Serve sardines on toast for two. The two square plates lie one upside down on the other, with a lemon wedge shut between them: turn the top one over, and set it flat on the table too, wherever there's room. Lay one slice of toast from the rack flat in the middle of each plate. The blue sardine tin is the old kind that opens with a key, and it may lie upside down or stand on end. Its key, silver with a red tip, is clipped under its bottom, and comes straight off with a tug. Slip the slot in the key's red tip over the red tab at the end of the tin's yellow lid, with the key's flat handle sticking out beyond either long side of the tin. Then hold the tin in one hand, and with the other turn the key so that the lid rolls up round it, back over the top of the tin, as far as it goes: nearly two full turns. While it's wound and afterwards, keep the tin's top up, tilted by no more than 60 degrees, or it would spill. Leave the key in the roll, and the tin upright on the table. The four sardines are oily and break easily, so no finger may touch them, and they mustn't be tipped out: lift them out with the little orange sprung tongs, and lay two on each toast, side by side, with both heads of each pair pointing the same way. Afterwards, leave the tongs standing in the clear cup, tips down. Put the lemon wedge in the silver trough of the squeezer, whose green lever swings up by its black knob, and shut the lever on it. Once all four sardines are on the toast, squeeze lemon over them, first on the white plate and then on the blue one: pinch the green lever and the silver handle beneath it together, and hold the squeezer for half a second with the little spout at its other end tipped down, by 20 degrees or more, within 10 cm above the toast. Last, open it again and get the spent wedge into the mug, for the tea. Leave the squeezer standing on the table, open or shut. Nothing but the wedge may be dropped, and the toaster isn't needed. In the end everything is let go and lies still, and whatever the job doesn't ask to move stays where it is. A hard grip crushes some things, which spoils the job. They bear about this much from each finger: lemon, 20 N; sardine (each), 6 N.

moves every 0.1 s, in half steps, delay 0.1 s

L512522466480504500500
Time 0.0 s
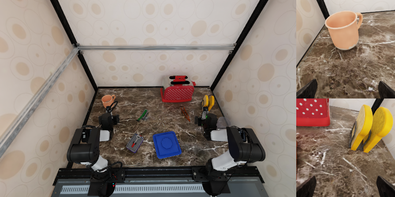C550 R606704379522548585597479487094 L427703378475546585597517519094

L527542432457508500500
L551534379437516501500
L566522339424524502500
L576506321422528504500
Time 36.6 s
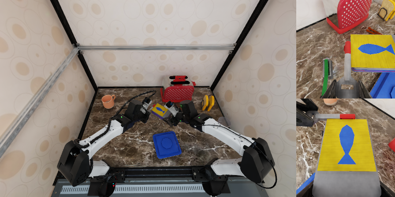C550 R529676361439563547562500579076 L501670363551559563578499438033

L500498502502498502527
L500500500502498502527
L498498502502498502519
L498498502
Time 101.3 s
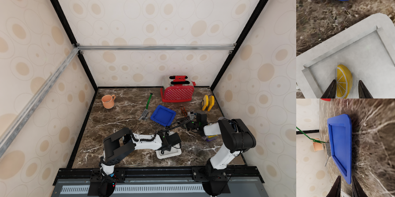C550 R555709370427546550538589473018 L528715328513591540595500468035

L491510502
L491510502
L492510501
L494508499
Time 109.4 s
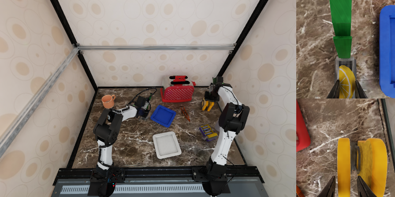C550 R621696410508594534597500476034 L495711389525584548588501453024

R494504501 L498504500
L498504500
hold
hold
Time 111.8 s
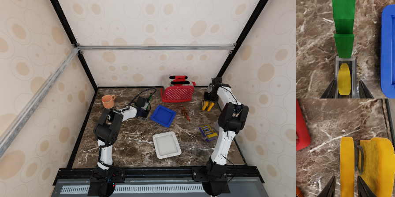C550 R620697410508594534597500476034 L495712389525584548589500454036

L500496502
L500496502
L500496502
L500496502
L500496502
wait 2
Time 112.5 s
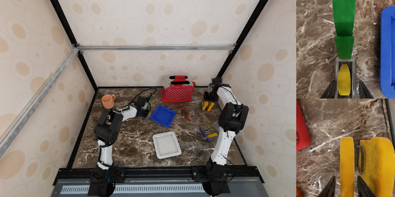C550 R620697410508594534597500476034 L495712389525584548589500454036

hold
R500500500500500500495 L492488486498500502500
R500500500500500500495 L485476473495500503500
R500500500500498500490 L479434460
R500500500500500500490 L475392449
R502500500500500500490 L483354468507502497509
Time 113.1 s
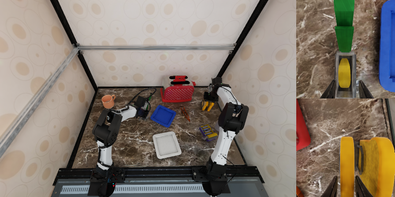C550 R620697410508594534597500476023 L493707385523586545589500454036

R500500500500500500490 L494340489513502494509
R500500500500498500490 L517364540513502494505
R500502500500500500491 L533394573511502496500
R500502500500500500493 L548430602509502498500
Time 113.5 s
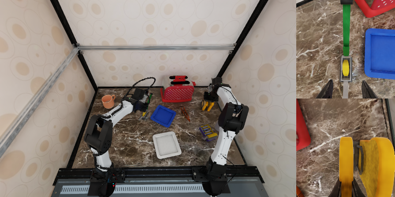C550 R620697410508594534597500476011 L495680391528579555589500454045

L554470614504502499500
L545510596
L538524578498502502500
L522528545
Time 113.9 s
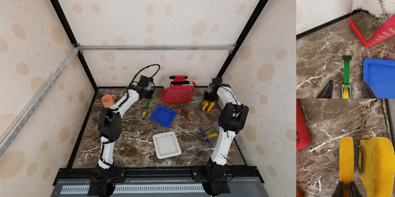C550 R620697410508594534597500476009 L505676411530576558589500455045

L512526525
L504518509
L501508504
L502504502
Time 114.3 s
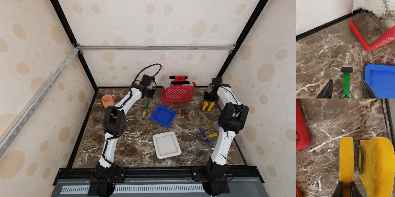C550 R620697410508594534597500476009 L506679413529577557589500455045

L502502502
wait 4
L500502502
hold
hold
hold
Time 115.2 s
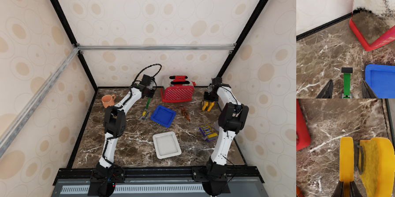C550 R620697410508594534597500476009 L506680413529577557589501454045

L504512509502500500495
L509520516500498500495
L511524520500498500493
L511520518
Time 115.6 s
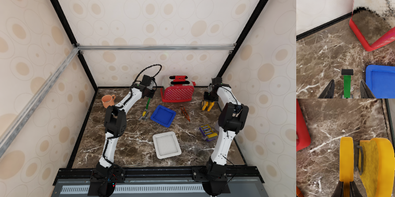C550 R620697410508594534597500476009 L507683415529577557589501454038

L510514514
L510504512
L512502514
L510504512
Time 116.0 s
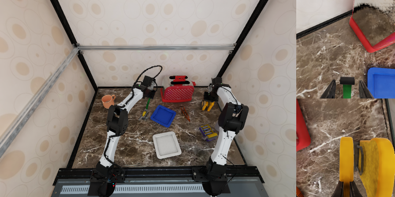C550 R620697410508594534597500476009 L508685417528578556589501454036

L508504510
L507504507
L507500505
L507496505
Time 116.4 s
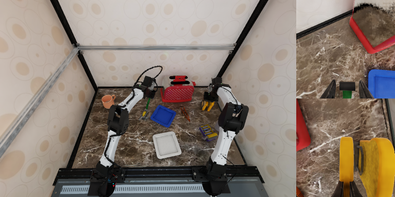C550 R620697410508594534597500476009 L508687418528578556589501454036

L505494505
L505494505
L506494503
L506496503
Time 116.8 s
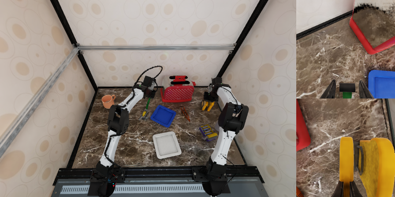C550 R620697410508594534597500476009 L508687418529577556589501454036

L506496501
L504498501
hold
hold
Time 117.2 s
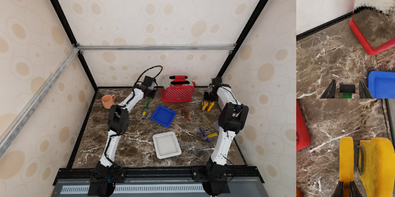C550 R620697410508594534597500476009 L509686419529577557589501454036

hold
hold
hold
L500500500500500500477
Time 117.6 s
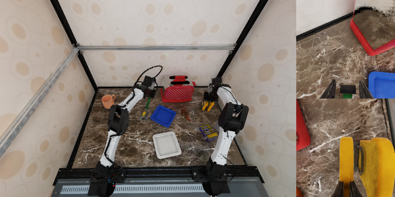C550 R620697410508594534597500476009 L509686419529577557589501455036

L500500500500500500477
L500500500500500500488
L500500500500500500493
L500500500500500500493
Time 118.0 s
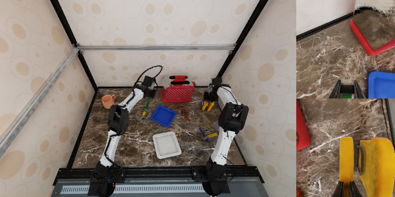C550 R620697410508594534597500476009 L509686419529577557589501455020

L500500500500500500493
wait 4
R498484487496500501500 L492488486
R495466475491500502500 L487474473
R491430460493500503500 L470458444502500498490
R489394447 L455442412
R471372438506498509500 L445442392500500500504
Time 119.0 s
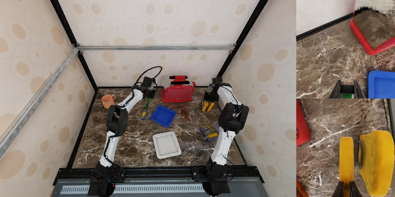C550 R619696405507596527597500476009 L506685413529577558589501455020

R453346434519500520500 L447442393
R432360439530502536500 L448464395507502497490
R413394441533504551500 L448486395
R402434447529504562500 L450510397504502499504
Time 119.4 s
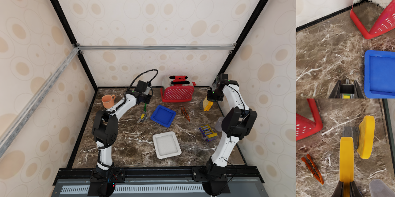C550 R612679395497594534596512475009 L497678397529575560589501455020

R401448462531506565500 L449532399
R397448475533508563500 L453556404498502500490
R393440482537508564500 L452578406496502501490
R388438492541508563500 L458594417489502504490
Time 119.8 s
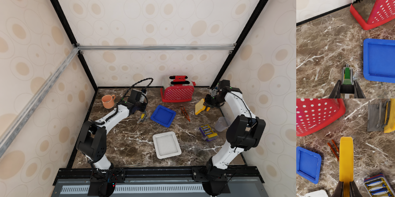C550 R598679385473588539587540470009 L491681383531570564589501455021

R382442499544506561500 L461604426486502508504
R377450508542504559500 L471578448489502506500
R381452515542506557500 L480546464495502503490
R385452526541506554500 L490504486
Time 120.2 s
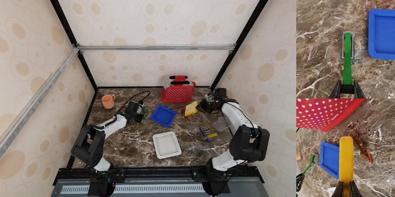C550 R581681380454574549571564471009 L485698372527579556589501455021

R389450528541508552500 L494488497507500497490
R390446535543508553500 L496484497505502497504
R388446532543508553500 L496484497
R390442533545508553500 L495486495504502499490
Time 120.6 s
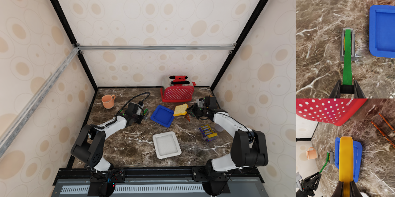C550 R564687379442560555554579472009 L485698372527578556589501455021

R394438535545510555500 L495486495
R396444534541510554500 L495488495
R401458531535512553500 L497494495502502500504
R421486522526510545500 L499498496
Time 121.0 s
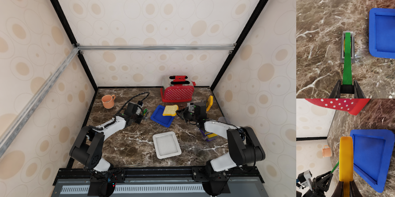C550 R546691378432542560535591477009 L485696372528576558590501455021

R442506518517508538500 L501504496498502500490
R472502519516508525500 L501502496
R488494520513506517500
R492468519518504511500 L502500498500500500504
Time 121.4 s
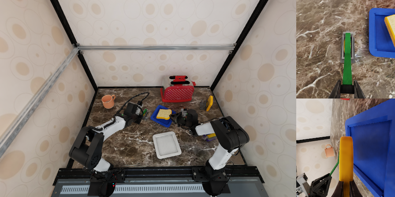C550 R540702378430537561525593472009 L484697372528577558589501455021

R494458519521504508500
R495458515519502508500 L502500498500500500490
R494462513517502505500
R494466509515500505500
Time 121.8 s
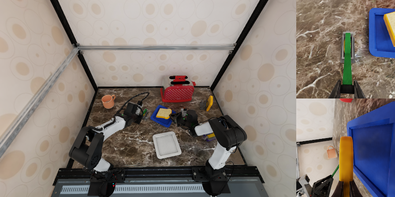C550 R540701379430534563523594474009 L484697372528577558589501455021

R494470509513500504500 L500500498500500500504
R497472508511500504500
R497480506510500502500 L500500500500500500490
R497486504506500501500
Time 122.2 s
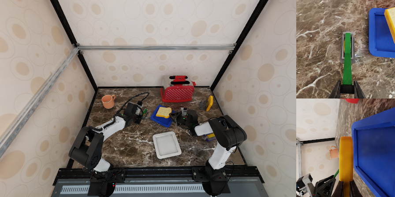C550 R539698380430530564521595478009 L484697372528577558589501455021

R498490502
R500494502 L500502500500500500504
R500496502
R502496502 L500502500500500500490
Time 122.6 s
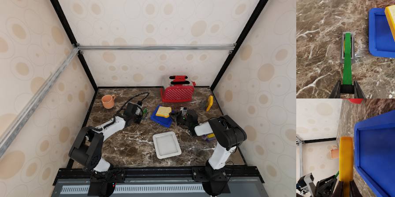C550 R539698380429530564521596479009 L484697372528577558589501455021

R502496500
R500496500
R500496500 L500500500500500500504
R500496500
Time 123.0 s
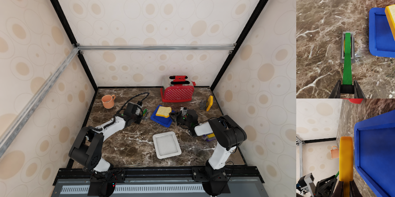C550 R539698380429530564521596479009 L484697371528577558589501455021

R500496500 L500500500500500500490
R500496500
hold
L500500500500500500504
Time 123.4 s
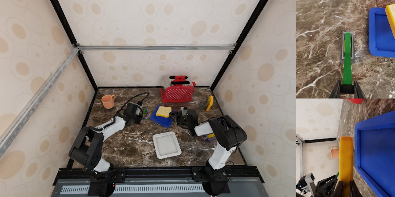C550 R539697380429529565521596480009 L484697371528577558589501455021

hold
L500500500500500500490
hold
hold
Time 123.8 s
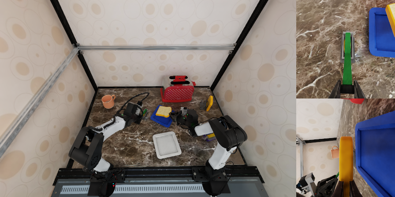C550 R539697380429529565521596480009 L484697371528577558589501455021

L500500500500500500504
hold
L500500500500500500490
R500530500500508500500 L500500500500500500520
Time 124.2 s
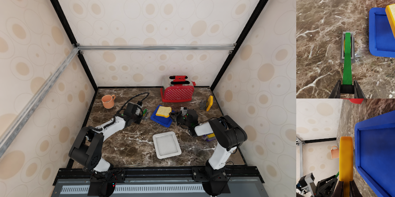C550 R539697380429529564521596479009 L484697371528577558589501455021

R500558498500516500500 L500500500500500500520
R501568496500518502500 L500500500500500500514
R505566495496514501500 L496488491
R508538503501510504500 L491478482
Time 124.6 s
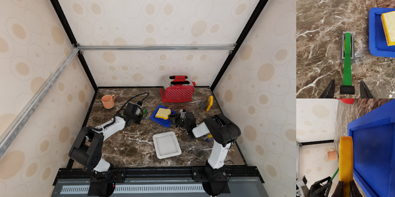C550 R538706378434532567522595476009 L484697371528577558589501455039

R507510507505506505506 L488468475
R503510505503504505506 L485464471
R502518502491504494516 L488482475
R499528504479504484513 L491498482493500503500
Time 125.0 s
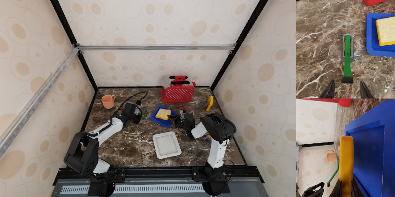C550 R539706380435529570521596479018 L483690369529574560589501455039

R497536504468502476517 L496510489493500503500
R497528508465502469510 L498510491493500503500
R499536504461502466506 L499508494
R503552494454502463500 L497508495
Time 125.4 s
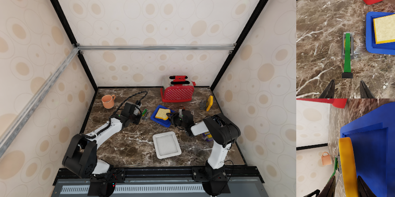C550 R537706383439543566530590469034 L482690367529576559589501455039

R516552481461502470500 L498504498
R526542470471502478500
R530528467480502486500
R525520476487502492500
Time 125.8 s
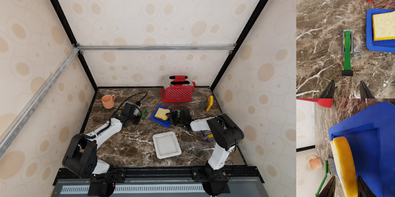C550 R538709381444558560540582458034 L482691367528577557589501455039

R522518478491502494500
R522516478492502497500 L501498504
R524512478492502497500 L501498504
R524506482494502497500 L501498504
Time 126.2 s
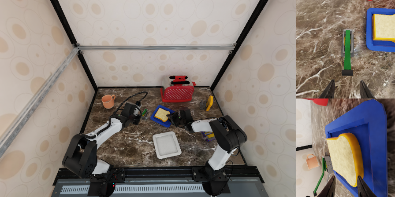C550 R539709378445560559541580457034 L482691367528577557589501455039

R521506486494502499500 L502498502
R517512485494502499500 L502498502
R515518486492502499500
R510518488492500499500
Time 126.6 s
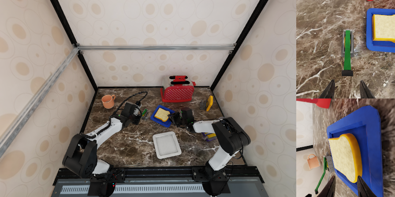C550 R541708378446560559541580457034 L482691367528577557589501455039

R510516490494500499500
R510516492
R510514492
R507512493
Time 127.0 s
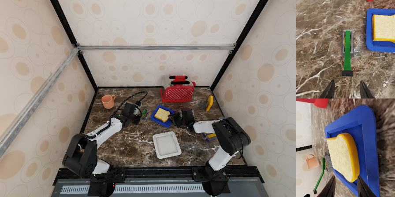C550 R542709377446561559541580456034 L482691367528577557589501455039

R503508494
R501506496
R498504498
R500504498
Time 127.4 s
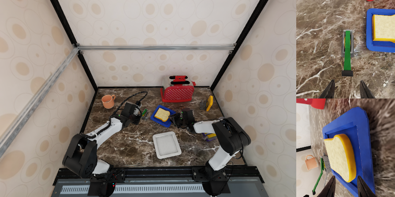C550 R542709377447561558541579455034 L482691367528577557589501455039

hold
hold
R510498481492500497500 L500494502507506507500
R517492464485500495500 L497490504516512515500
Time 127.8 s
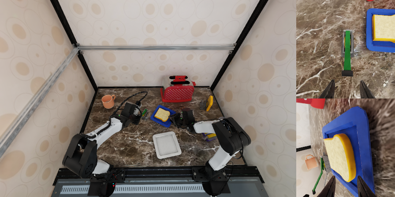C550 R542710376446562558542579454034 L482691367528577557589501455039

R549466454478496488500 L496480501529526530508
R574442451475492481500 L492470499541538542508
R605428469477488469500 L492464490549548552510
R615420484481482460500 L488462490555554557506
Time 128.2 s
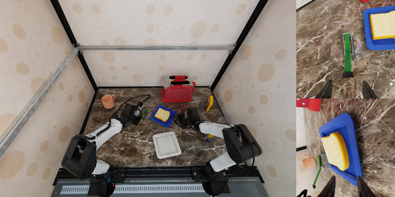C550 R553701372451569553546572448034 L482689367527573563579520443049

R621426492482476454500 L489466492558556560509
R622434488481472450500 L491472492558556561507
R626442489479470449500 L493480493560556562509
R629448497479468447500 L495484493560556562506
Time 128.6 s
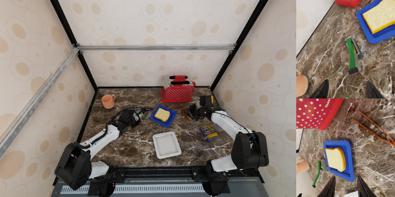C550 R574684377463579549564560452034 L481686365529563572551553433061

R635468508478470445500 L495490493562558560509
R640480515478472443500 L497494493564558561507
R641490528478472443500 L497498493564558561511
R641496538480472443500 L499498494564558559508
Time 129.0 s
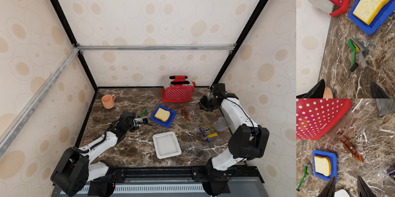C550 R596676384479588542581540457034 L479689363534553577512579440073

R642506548482474446500 L499508506554546549500
R641514550481476448500 L503520515544536539500
R637522560483478450500 L507532516526522527500
R634524567486478453500 L506540509511514518500
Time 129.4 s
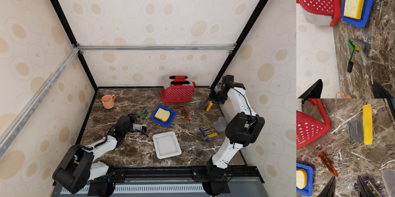C550 R618675395498593537592517465034 L479695364538547579483588456077

R599544561490482464500 L503520505507508507500
R566562551495486475500 L500506500508504503500
R530564526492492486500 L498500498506502501500
R515554519494496491500 L497502495
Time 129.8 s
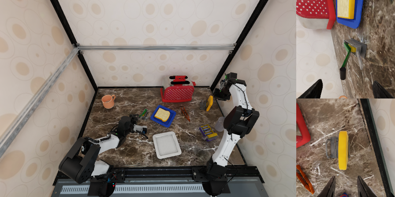C550 R630682403507593535596503472034 L480696366539546580479589459077

R508540512495498495500 L495506493
R506530509494500497500 L496508491
R505524507 L495508493
R503522507 L497504495
